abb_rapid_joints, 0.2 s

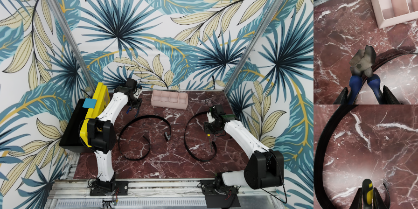R joints 5 80 59 -51 3 8, 299 -285 107, 28 -3 -96, -6 -100 1, 15. L joints -14 114 107 -57 3 8, 465 182 156, 38 -15 -91, -40 -92 -1, 51. Camera -103 68 891, 61 -3 -79, -1 -100 2
T_ROB_R: MoveAbsJ [4.8,80.2,59.1,-51.2,3.4,8.0], vmax, fine, tool0;
T_ROB_R: g_MoveTo 15.2;
T_ROB_L: MoveAbsJ [-13.7,114.2,106.5,-57.2,2.9,8.5], vmax, fine, tool0;
T_ROB_L: g_MoveTo 50.9;

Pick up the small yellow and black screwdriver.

T_ROB_R: g_MoveTo 8.7;
T_ROB_L: MoveAbsJ [-12.2,101.1,97.9,-55.3,2.7,6.9], vmax, fine, tool0;
T_ROB_L: g_MoveTo 44.9;
